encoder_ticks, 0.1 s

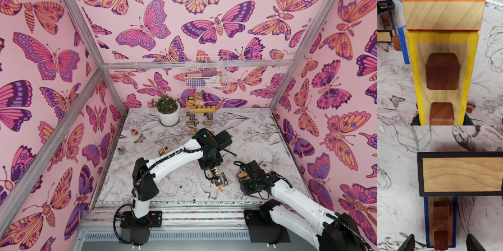R joints 27 52 24 -50 3 9, 141 -243 28, 20 5 -98, 29 -96 1, 53. L joints -60 110 110 -79 2 104, 197 -42 189, 6 -19 -98, -26 94 -20, 31. Camera -121 59 908, 62 1 -79, -1 -100 -2
2351,2637,2322,1483,2079,2154,53,1364,3296,3296,1148,2067,3236,31

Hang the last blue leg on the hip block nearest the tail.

2346,2654,2301,1525,2071,2144,54,1364,3296,3296,1148,2067,3236,0
